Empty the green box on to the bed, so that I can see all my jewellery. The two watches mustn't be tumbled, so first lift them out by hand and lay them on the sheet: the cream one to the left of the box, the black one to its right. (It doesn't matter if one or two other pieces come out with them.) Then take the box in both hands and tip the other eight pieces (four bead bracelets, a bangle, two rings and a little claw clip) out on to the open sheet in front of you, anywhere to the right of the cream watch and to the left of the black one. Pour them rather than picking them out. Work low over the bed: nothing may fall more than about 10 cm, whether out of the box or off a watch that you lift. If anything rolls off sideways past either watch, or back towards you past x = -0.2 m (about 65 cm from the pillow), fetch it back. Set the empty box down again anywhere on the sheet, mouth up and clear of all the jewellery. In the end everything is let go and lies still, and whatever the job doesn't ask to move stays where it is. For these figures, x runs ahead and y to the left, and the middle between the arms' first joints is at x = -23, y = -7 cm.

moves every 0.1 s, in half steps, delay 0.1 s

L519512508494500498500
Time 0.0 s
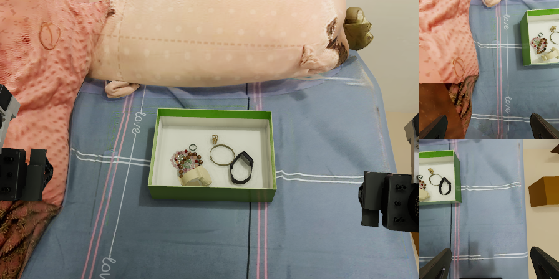C558 R563619303505585553600499493092 L428627316504589546600499494092

L537526515488500497500
L556540525480500494500
L562548529476498494500
L562546529476496496500
L562540529478494496500
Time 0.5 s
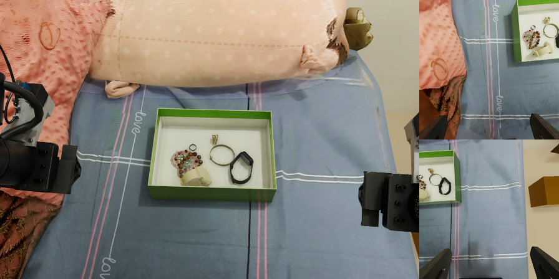C558 R563619303505585553600499493092 L440636320509594533599494490092

L562534531480494494500
L563532533482494495500
L544518524490494495500
L546520524488494495500
L554520527486496495500
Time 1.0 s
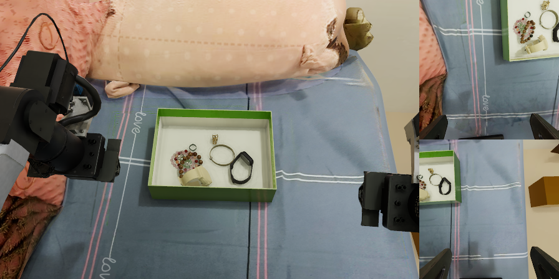C558 R563619303505585553600499493092 L450644324510597520599491492092

L569532534482498495500
L550526524486498495500
L552524522487496493500
L560522525487496491500
L576532532483498489500
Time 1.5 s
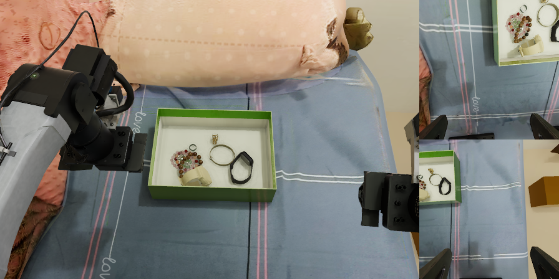C558 R563619303505585553600499493092 L461650329511599509599489493092

L556528523485500491500
L556528523485498491500
L564524525485498491500
L578534529481500488500
L560530521485500491500
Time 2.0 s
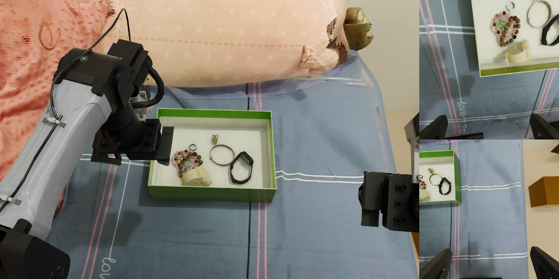C558 R563619303505585553600499493092 L473658334514599496599485494092

L555532519489498493500
L552524520495498494500
L556526521497498494500
L551530514495500494500
L539524511494498496500
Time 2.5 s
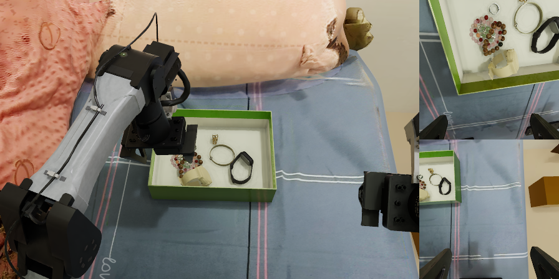C558 R563619303505585553600499493092 L481665338516598490598483495092

L533518511
L529514512
L527512508
L526512506
L526512506
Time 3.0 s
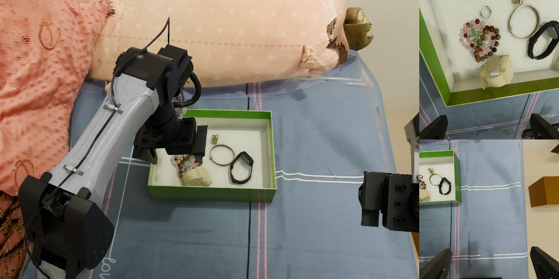C558 R563619303505585553600499493092 L485668339516598489598483496092

L526512506
L525514508
L521510508
L517506507
L516502505
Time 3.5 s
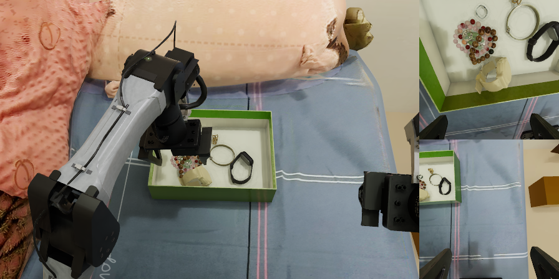C558 R563619303505585553600499493092 L487670340516598488599483496092

L516502505
L514502503
L514502503
L514502503
L514502503
L514502503
L514502503
L514502503
L514502503
L512502505
L508502503
L504502502
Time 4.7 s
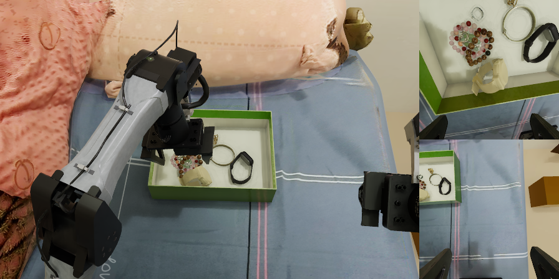C558 R563619303505585553600499493092 L488670340517598488598482496092

hold
hold
L506520502
L510538503
L510566495
L507574487494500503500
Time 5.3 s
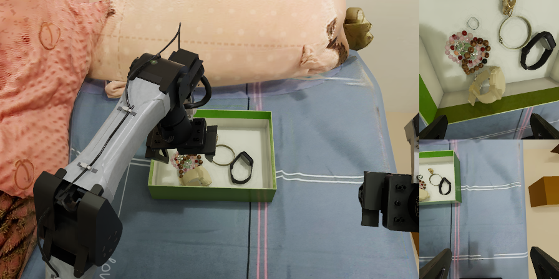C558 R563619303505585553600499493092 L491676343519598491598481496092

L505558486494500501500
L501546484494500501500
L501540486
L500540482
L500532482494500503500
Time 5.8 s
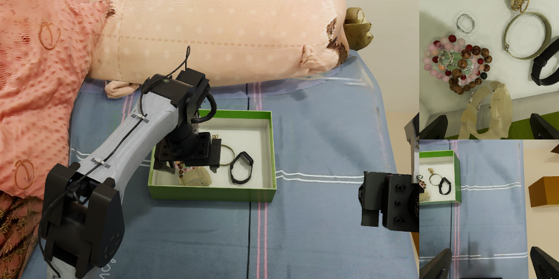C558 R563619303505585553600499493092 L493687342519598490598481496092

L499524484
L499522488
L497528486
L495528484
L495528484
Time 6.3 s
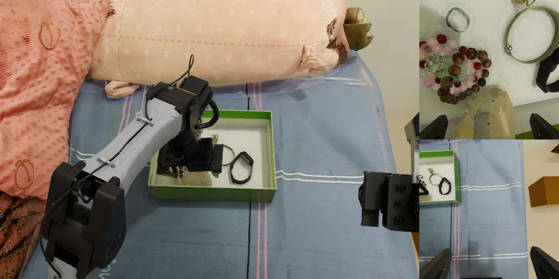C558 R563619303505585553600499493092 L494691341519598489598481496092

L495526486
L495522486
L495516486
L495514486
L493512487
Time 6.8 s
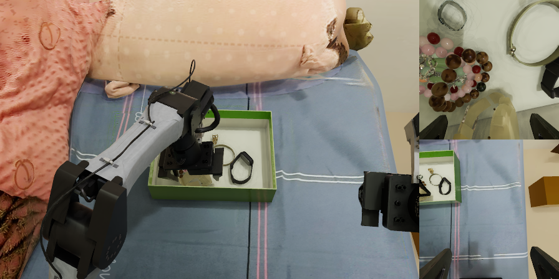C558 R563619303505585553600499493092 L494693341519598489598481496092

L493512487
L495508492
L495506494
L495506494
L495506494
L495506494
L495506494
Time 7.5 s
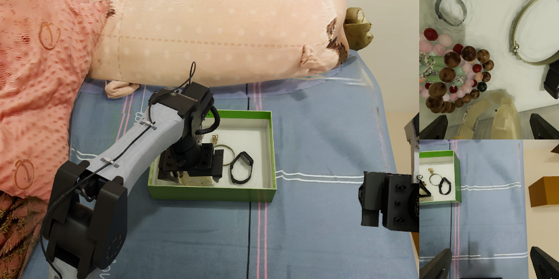C558 R563619303505585553600499493092 L494693340518598488598482496092

L496504496
L496502496
L496504496
L496502496
L496504496
L496502496
L496502496
L496502496
L496504496
L496502496
L496502496498500502495
L496502496498500502495
L496502498500500500492
L496502498500500502492
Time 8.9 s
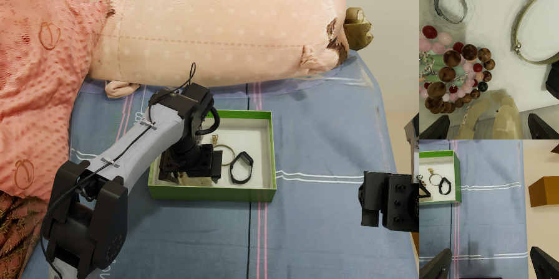C558 R563619303505585553600499493092 L493694340518598488598482496085

L496502496498500502492
L498498498500500500492
L498498498500500500492
L498498498500500500492
L498498498500500500492
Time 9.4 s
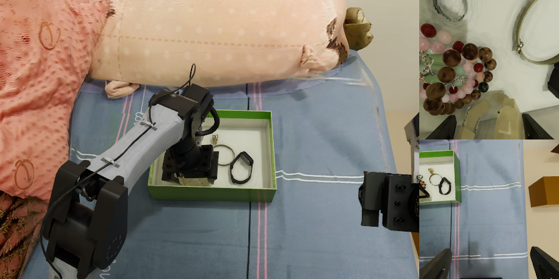C558 R563619303505585553600499493092 L493694340518598488598482496072

L498498498500500500492
L498498498500500500492
L498498500500500502492
L498498500500500502495
L498498500500500500506
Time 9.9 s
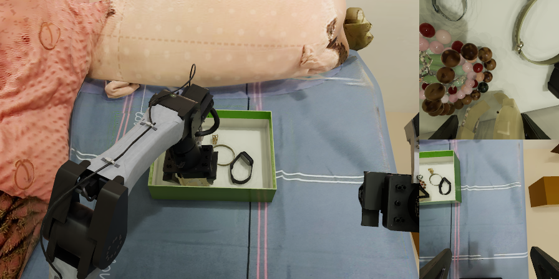C558 R563619303505585553600499493092 L493694340518598487598482496069

hold
hold
hold
L496498500
L496498500
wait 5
L500474502
L500450504
L503422512504500498500
L512404529515500493500
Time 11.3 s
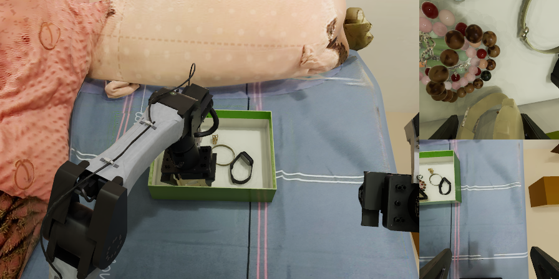C558 R563619303505585553600499493092 L492690337516597483599483497069

L511406531515500491500
L508404529517500491500
L506400529519500490500
L502398528521500488500
L502420526517500489500
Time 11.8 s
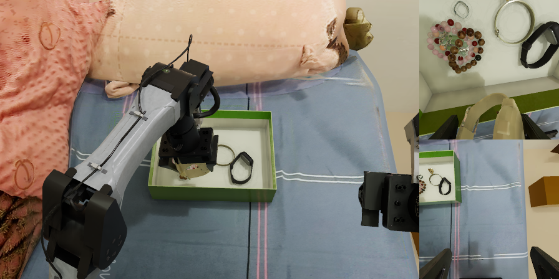C558 R563619303505585553600499493092 L493674339519598489598481496069

L475440538523500494500
L450460550528500498500
L425468556532498501500
L439462539526500502500
R493508507498496498500 L437460537528502504500
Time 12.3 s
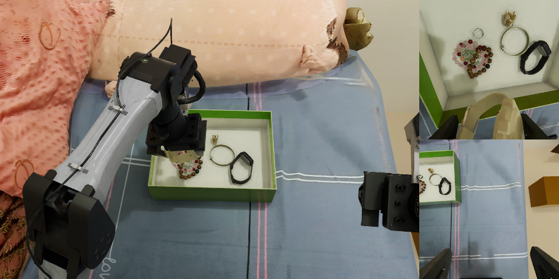C558 R563619303505585553600499493092 L485670347520598499598480498069

R485514517496490496500 L434466545532504507500
R478522524492486495500 L422470548532502507500
R484520521492490495500 L430470540525502508500
R480528526493486491489 L430468540527502508500
R473532534491482489489 L430468544531502509500
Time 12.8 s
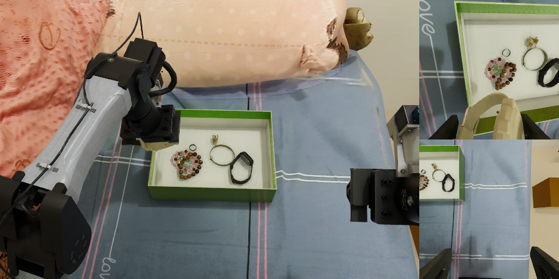C558 R559622307502586550600498500087 L473670354517598512598483497069

R464542541487476487494 L420468547533502509500
R477534532489482489500 L433466539525502508500
R477534532489480487492 L431466538525502508500
R473534536491478485493 L430468544529502508500
R464540545489472485500 L420466549531502509500
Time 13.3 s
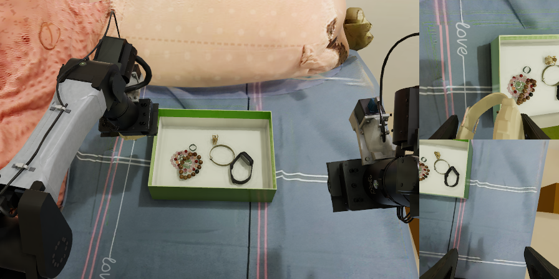C558 R552629314499590543599494514075 L461671362515595526599486496069

R475532534491480487500 L433464537525500510500
R473532538491478485492 L439474533529500510500
R466532545491474483492 L445486536537502511500
R462534551491470483500 L445490532535500511500
R461532557491470483493 L452504518535498513500
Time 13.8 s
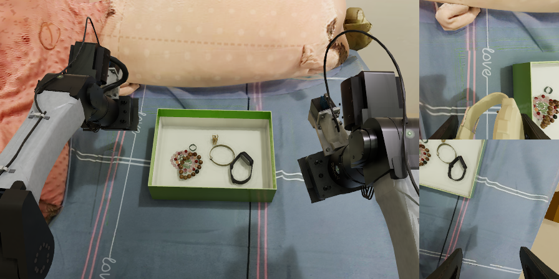C558 R544640321499595532595491531068 L449674370511590543599490495069

R459528561493468483493 L469512513539498511500
R459524557495468486500 L480514504535498511500
R459528555493468485492 L484518503533498511500
R457530557491466485492 L488520505537496513500
R459528555491468485500 L490518503533496513500
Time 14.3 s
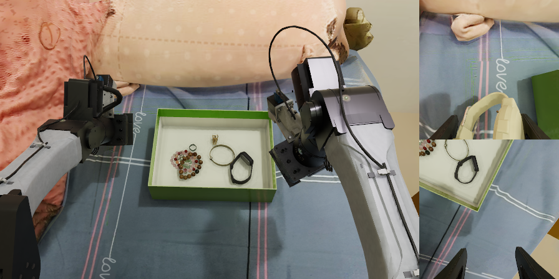C558 R535649331500597524586488549054 L446684373507576564600494496069

R457534553491466485492 L490518503531496513500
R457534555491466483492 L495514508531496511500
R460530551491468485500 L499512508527498510500
R460534551495474488500 L498518506517498509500
R464534547499480490500 L498522506509498509500
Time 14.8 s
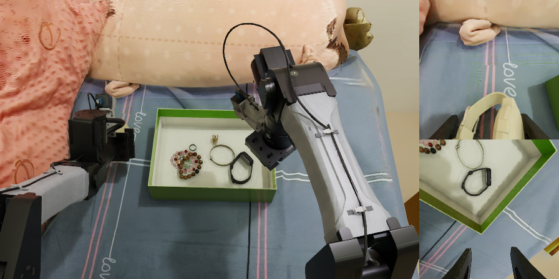C558 R527658341503599515575488565047 L444689373503562578600498498069

R466528541501484492500 L498526506503500508500
R471524536501488494500 L499524506501500506500
R478514526501490494500 L501514510503500506500
R482512523502492494500 L501512510503500506500
R482510521502494496500 L501514510501500506500
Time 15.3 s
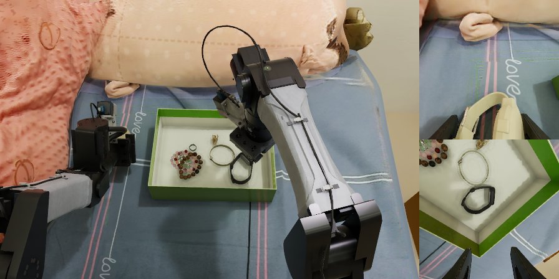C558 R522664347504599513571487570047 L444693373501561579600499499069

R485508517502494496500 L501516510
R485510517 L501516510
R485508515 L501514510
R485508517 L501516508
R485508517 L501520506
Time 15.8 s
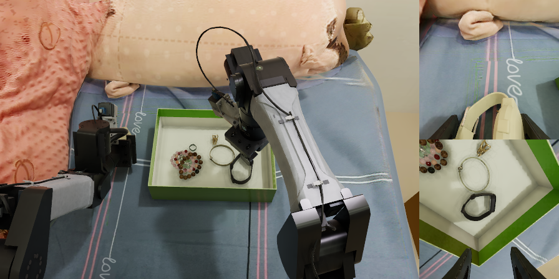C558 R520667349504599514570487571047 L444694373501561580600499499069

R487506513 L501522506
R491502509 L502520504
R494500505 L501512506502502504506
R494498505 L501504508
R494498505 L501506508502502504506
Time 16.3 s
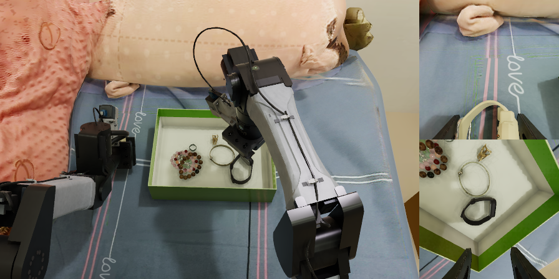C558 R519668350505599513569487571047 L444696373501561580600499499062

R494498505 L501508506
R494498505 L501508506500502504506
R494498505 L501508506
R494498505 L501508508
R494498505 L501506508
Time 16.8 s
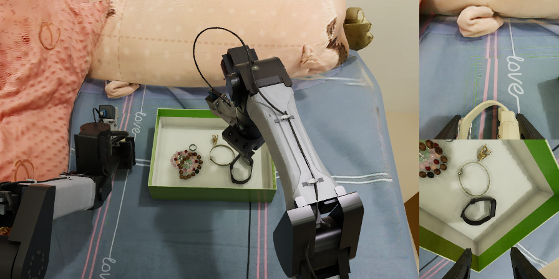C558 R519668350505599513569487571047 L444696373501561580600499499061

R494498505 L501506508
R494498505 L501506508
R496498504 L501506508
R498500502 L501506508
L501506508
L501506508
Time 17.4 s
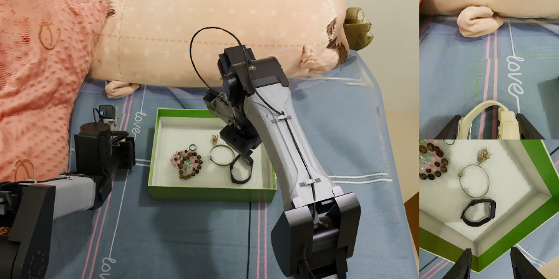C558 R518668351506599515569486571047 L444696373501561580600500499061

L501506506
L500506504
L500506502
L500506500
L500506500
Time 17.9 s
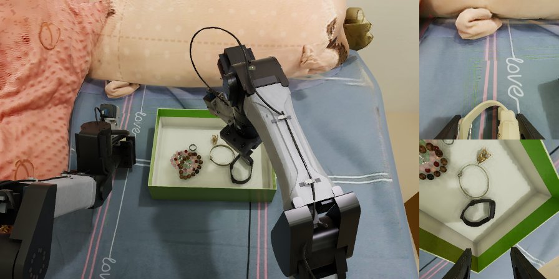C558 R518668351506599515569485571047 L444696374501560580600501498061

L500506500
R502520502 L500506500498498502524
R503542506 L500506500498498502524
R507570507 L500498500500498500513
R514578503 L502496500
R514564499 L502496500
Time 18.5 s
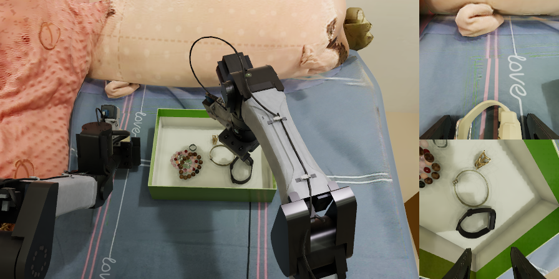C558 R517678353505599516568485571047 L444697374500561579600502498084

R518564500498502500500 L504472500498500500500
R518570503502502500500 L504448500494500499500
R518564500 L506418499494500499500
R520552496500502500500 L506390501498500500500
R522542500 L509362513506500499500
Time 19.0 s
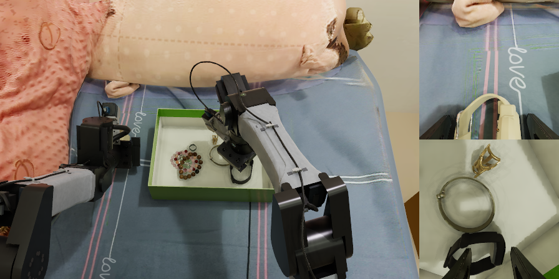C558 R517690355505598518568484572047 L444697370500571570600503498084

R522528496 L508340523508498497500
R521516494 L510336523506498497500
R519512494 L510350521506498497500
R519510494 L513362515499498494500
R519510494 L513376507491496493500
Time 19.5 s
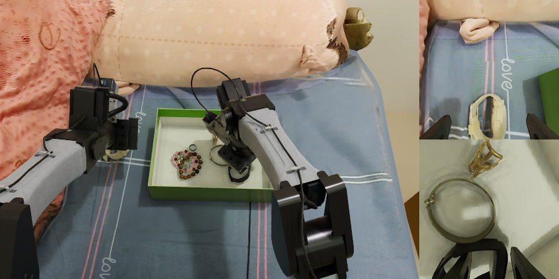C558 R518693355505598518568483572047 L445679370499579561600504496084

R519510494 L515386511493496491500
R518510496 L521418512487496489495
R518508496 L524458504475494488495
R518508496 L524488500467494489492
R518508496 L526492502465494489492
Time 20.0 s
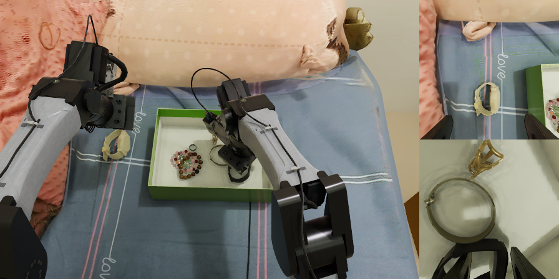C558 R518693355505598518568483572047 L447668368499591541600503496078

R518508496 L524488506473494488492
R518510496 L523486510481494488492
R517508493 L522488506483494489492
R517508493 L518486505491494491492
R517508493 L518488505493494491492
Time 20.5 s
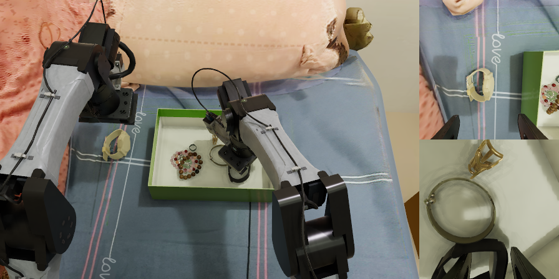C558 R518693355504598519568483572047 L449670367500598520600500496063

R516508495 L518490502489494493492
R517508493 L516488503493494491492
R516508495 L515490507501494492492
R516508495 L512484503505494492492
R516508495 L508478501504494494492
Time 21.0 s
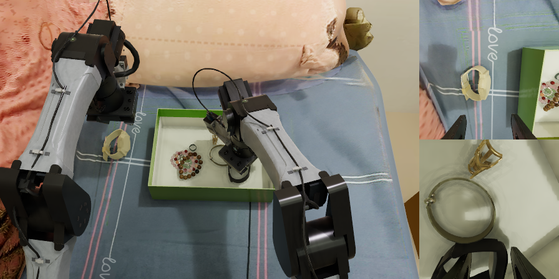C558 R518693355504598519568484571047 L451672367501599512600499496048

R514508495 L508478501504494494492
R516508495 L508478501504494494495
R514508495 L508482501504494494500
R514508495 L508482499504494494500
R514508495 L508482499504494494500
